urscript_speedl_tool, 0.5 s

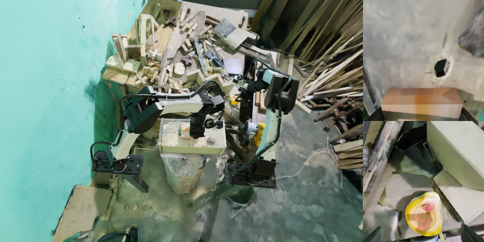R 355 948 661, -47 87 17, 39 3 92, 80. L 83 852 389, -3 100 -3, -7 -3 -100, 73. Camera 1020, 2 89 46, 100 -2 0

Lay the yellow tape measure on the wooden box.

speedl(in_tool([0.000, 0.000, 0.000, 0.00, 0.01, 0.00]), a=5) # right
rq_move(33) # right
speedl(in_tool([0.000, 0.001, 0.000, 0.00, 0.00, 0.00]), a=5) # left
rq_move(96) # left
